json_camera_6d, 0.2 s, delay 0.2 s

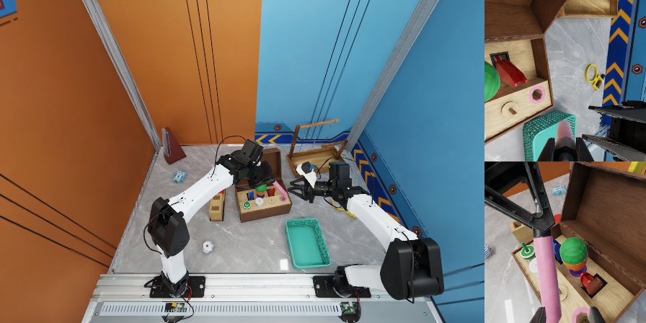R 200 102 803, -84 0 54, 44 -58 69, 35. L 115 70 794, 67 26 69, 71 -49 -51, 17. Camera 879, -1 -65 -76
{"right": {"position": [0.200, 0.102, 0.803], "rotation": [-0.311, -0.815, -0.488, 0.441, -0.579, 0.686], "gripper": 0.035}, "left": {"position": [0.115, 0.070, 0.794], "rotation": [-0.205, -0.833, 0.514, 0.712, -0.487, -0.506], "gripper": 0.017}}

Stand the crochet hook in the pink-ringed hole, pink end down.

{"right": {"position": [0.261, 0.118, 0.830], "rotation": [-0.055, -0.996, 0.073, 0.768, 0.005, 0.640], "gripper": 0.039}, "left": {"position": [0.160, 0.074, 0.797], "rotation": [0.349, -0.933, 0.092, 0.798, 0.244, -0.551], "gripper": 0.000}}
